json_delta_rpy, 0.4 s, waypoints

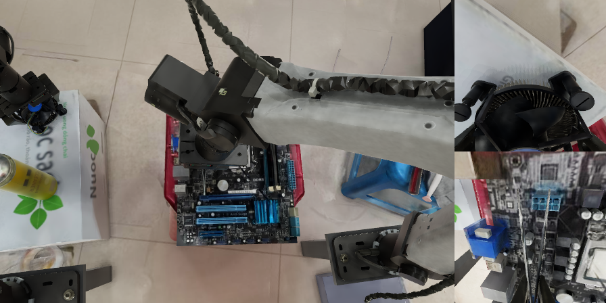R 189 -5 494, 0 18 -98, -10 -98 -18, 11. L 419 385 260, -3 0 -100, 57 -82 -1, 93. Camera 51 5 1025, 27 -9 -96, -12 -99 6

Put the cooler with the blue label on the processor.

{"right": {"position": {"x": 3.2, "y": 10.4, "z": -1.8}, "rotation": {"roll": 4.1, "pitch": -1.5, "yaw": 3.7}, "grip": 0.00}, "left": {"position": {"x": 1.8, "y": -0.3, "z": -1.0}, "rotation": {"roll": 0.2, "pitch": -0.5, "yaw": -0.1}}}
